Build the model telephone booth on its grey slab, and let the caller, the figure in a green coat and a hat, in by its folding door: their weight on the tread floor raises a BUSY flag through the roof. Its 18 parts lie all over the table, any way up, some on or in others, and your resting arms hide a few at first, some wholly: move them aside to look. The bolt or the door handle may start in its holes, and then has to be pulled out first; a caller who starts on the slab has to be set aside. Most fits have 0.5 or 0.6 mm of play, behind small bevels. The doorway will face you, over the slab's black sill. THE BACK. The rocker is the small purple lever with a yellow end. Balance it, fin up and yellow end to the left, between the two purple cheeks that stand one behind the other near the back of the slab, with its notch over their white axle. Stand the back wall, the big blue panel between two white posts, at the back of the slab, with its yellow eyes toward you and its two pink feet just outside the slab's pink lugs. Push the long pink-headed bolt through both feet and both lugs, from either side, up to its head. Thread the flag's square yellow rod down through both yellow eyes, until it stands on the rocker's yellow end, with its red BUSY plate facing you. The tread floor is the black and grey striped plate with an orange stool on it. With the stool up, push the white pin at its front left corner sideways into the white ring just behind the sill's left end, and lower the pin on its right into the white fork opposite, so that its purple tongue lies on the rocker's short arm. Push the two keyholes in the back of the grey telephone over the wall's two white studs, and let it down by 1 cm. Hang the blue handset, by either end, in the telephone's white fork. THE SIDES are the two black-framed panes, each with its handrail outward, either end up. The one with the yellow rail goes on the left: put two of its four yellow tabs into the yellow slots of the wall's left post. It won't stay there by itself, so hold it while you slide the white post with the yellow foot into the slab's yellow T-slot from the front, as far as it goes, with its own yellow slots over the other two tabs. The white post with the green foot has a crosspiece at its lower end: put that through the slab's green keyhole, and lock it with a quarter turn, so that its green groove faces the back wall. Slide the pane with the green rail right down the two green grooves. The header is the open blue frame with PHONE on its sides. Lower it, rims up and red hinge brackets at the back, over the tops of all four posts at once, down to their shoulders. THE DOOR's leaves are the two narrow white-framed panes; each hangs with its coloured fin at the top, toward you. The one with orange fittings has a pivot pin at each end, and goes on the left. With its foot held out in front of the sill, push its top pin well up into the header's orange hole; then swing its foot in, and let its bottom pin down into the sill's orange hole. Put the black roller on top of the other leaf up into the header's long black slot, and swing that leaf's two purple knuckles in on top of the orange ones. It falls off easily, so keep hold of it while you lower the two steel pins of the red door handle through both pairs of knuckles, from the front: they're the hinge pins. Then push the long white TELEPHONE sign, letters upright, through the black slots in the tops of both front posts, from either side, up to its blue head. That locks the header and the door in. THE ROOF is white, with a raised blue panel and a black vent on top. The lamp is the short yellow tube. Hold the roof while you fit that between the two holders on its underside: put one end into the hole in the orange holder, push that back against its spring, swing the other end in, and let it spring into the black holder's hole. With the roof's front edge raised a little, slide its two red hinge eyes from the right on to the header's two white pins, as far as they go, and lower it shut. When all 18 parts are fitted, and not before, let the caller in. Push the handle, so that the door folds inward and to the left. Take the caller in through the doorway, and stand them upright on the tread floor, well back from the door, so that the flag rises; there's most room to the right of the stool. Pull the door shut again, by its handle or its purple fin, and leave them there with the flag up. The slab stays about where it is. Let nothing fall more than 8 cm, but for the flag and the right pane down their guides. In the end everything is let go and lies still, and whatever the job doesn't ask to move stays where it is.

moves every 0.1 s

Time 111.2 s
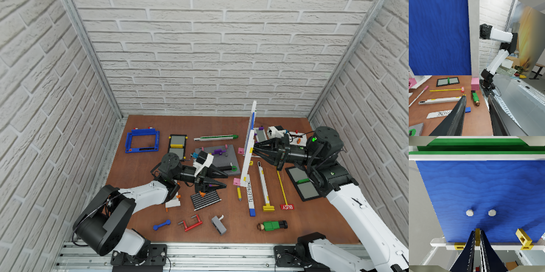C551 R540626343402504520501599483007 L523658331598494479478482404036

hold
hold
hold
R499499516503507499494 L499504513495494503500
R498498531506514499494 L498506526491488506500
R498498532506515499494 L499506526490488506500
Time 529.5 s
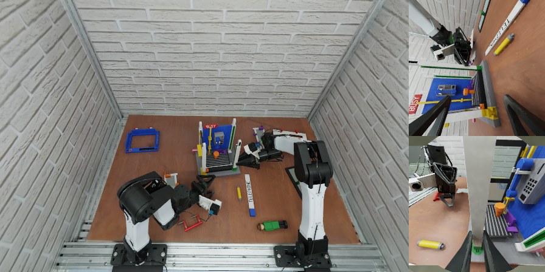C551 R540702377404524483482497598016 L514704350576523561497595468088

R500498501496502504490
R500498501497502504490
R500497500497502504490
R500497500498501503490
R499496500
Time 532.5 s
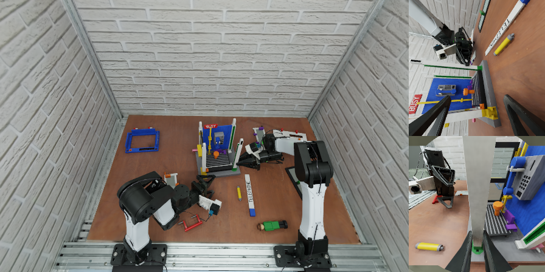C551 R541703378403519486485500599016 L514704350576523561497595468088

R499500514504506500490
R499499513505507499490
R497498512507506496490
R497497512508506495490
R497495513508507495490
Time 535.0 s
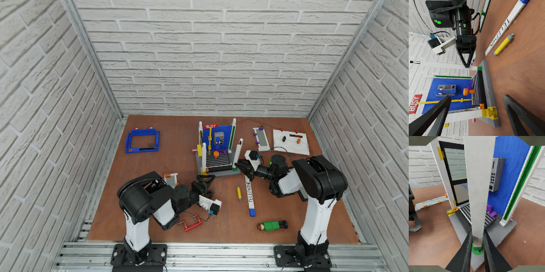C551 R541703377414518548548500588016 L514704350576523561497595468088

R507495510501521500490
R507496510501521500490
R507496510501521500490
R508496509501520499490
R508497509501521499490
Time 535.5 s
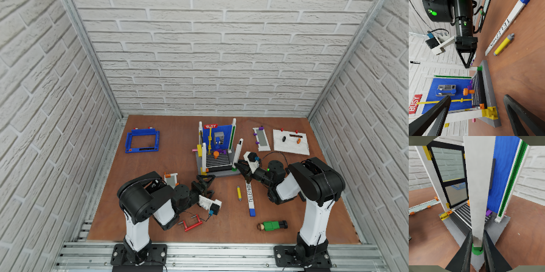C551 R541703377423518561562500578016 L514704350576523561497595468088

R509497509500521499490
R509498509500521499490
R509498508500521499490
R510499508500521499490
R510500508499521499490
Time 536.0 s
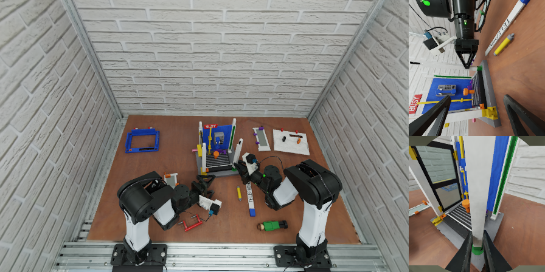C551 R541703377434518573574500567016 L514704350576523561497595468088

R510500507499521499490
R511500507499521499490
R511500506499521499490
R511500506499520499490
R511500506499520499490
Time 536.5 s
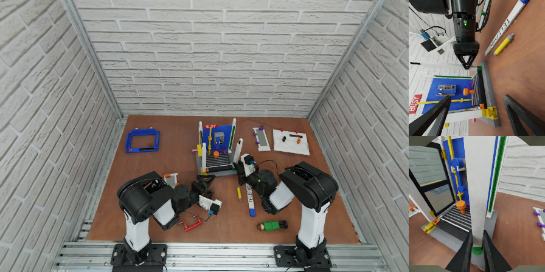C551 R541703377447519583584500554016 L514704350576523561497595468088

R511500505499520499490
R511501505499520499490
R511501504499520499490
R511502504499520499490
R511502503499520499490
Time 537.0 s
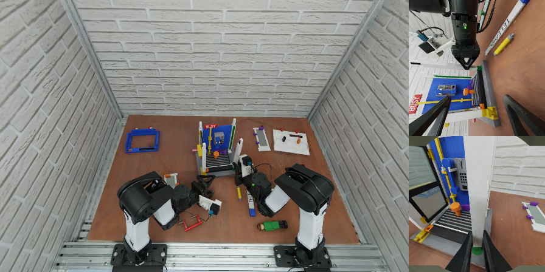C551 R541703377460519590591500541016 L514704350576523561497595468088

R511503503499520498490
R511504502498520498490
R510504502499519498490
R509504501499518498490
R507503501499514498490
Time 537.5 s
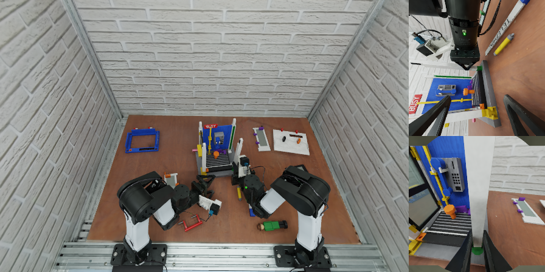C551 R541703377476519595597500524016 L514704350576523561497595468088

R504502500499510499490
R501501500500507499490
R499501500500505499490
R499501500500504499490
R500500500500504499490
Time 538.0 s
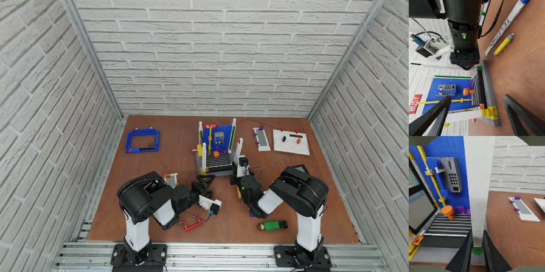C551 R541703376481519596598500519016 L514704350576523561497595468088

R500500500500503499490
R500500500500503499490
hold
hold
hold
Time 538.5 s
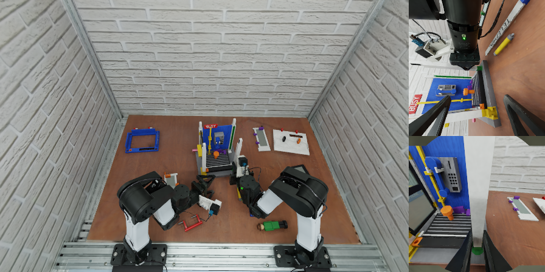C551 R540703376483520597598499517016 L514704350576523561497595468088

hold
hold
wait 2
R500501500500499501490
R500501500500497501490
R500501500500498501528
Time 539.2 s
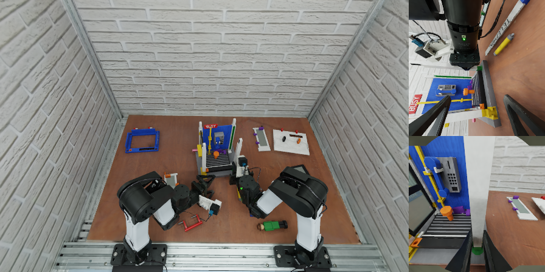C551 R540703376484520597599499517019 L514704350576523561497595468088

R500501500500498501528
R501499500500498501520
R502489502503500503500
R501485503505501504500
R500484504505501505500
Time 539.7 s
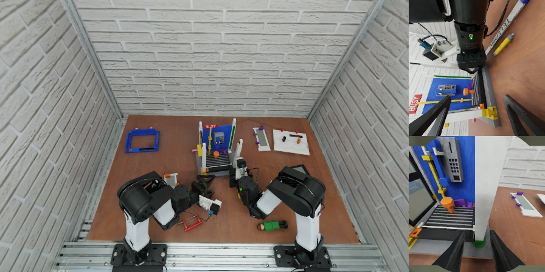C551 R540707375481524595598498520042 L514704350576523561497595468088

R501485503505501504500
R501487503504501503500
R502489500503501502500
R502491496
R504493490
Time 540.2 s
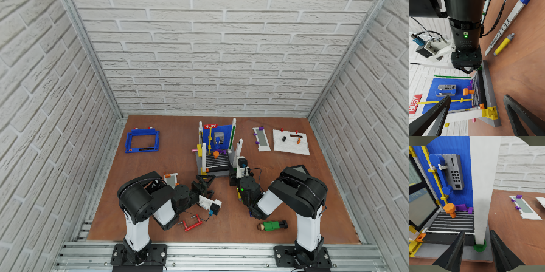C551 R540704375480520596598500520042 L514704350576523561497595468088

R504496485
R504496483
R501496484
R502496487
R502497491
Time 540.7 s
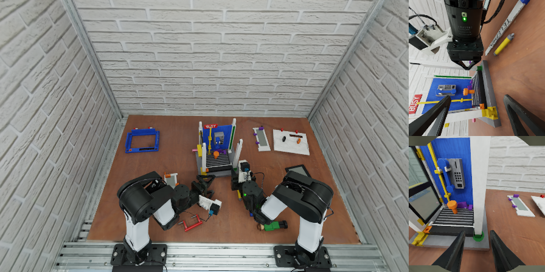C551 R541703370480520596598500520042 L514704350576523561497595468088

R502498492
R501498491
R501498490
R501498489
R501498491
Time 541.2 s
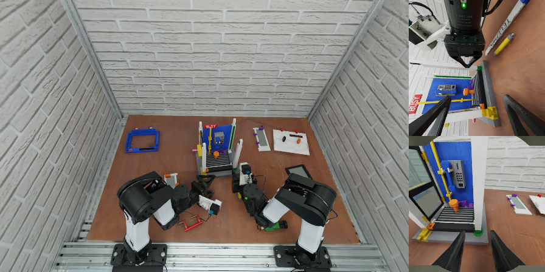C551 R542702367480520596598500520042 L514704350576523561497595468088

R501499494
R501500497
R500501498
R500501498
R500501498
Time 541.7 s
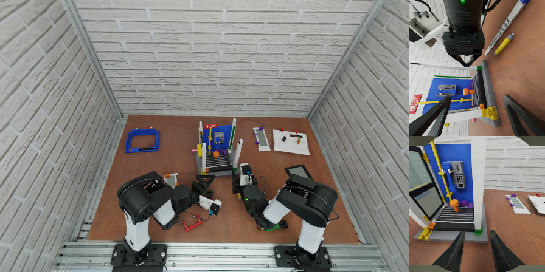C551 R542701366481519596598500519042 L514704350576523561497595468088

hold
hold
hold
hold
hold
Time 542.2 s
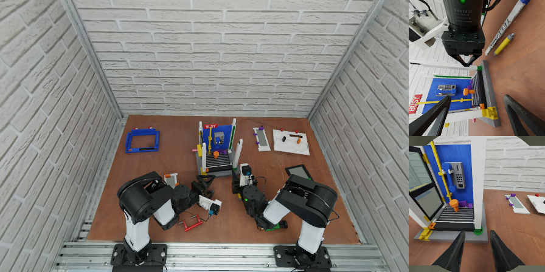C551 R542701366482519596598500519042 L514704350576523561497595468088

R510512497493505498490 L494507500492496502500
R520522494486510497490 L489514500485492504500
R531523490482515497494 L482513498480487503500
R538523488479519497500 L478511496477484503500
R546517486480523498500 L474508494475481501500
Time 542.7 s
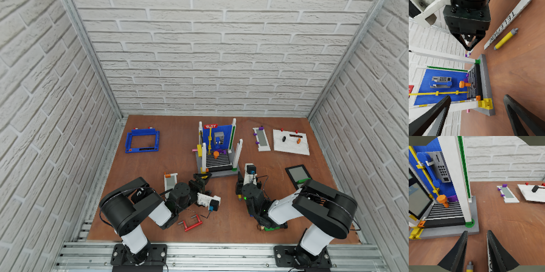C551 R549703363494532594600504505033 L509703351568532565501589455088

R550513485481526498500 L470506491474480501500
R553506487485528499500 L469502491474479499500
R556501488487529500500 L467498492474478498500
R545503491490522498500 L476503494479484500500
R543503496492522499500 L477498501480483498500
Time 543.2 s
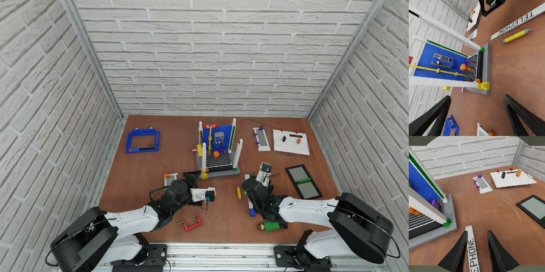C551 R564701359518545587597508476033 L500697349556544570518576438088

R541504500493523499500 L475495505479482497500
R545503504494526500500 L470485511480479495500
R545502504495527500500 L468477514481477493500
R546506502495528499500 L465479512481477493500
R546509501494528497500 L463482509480477493500
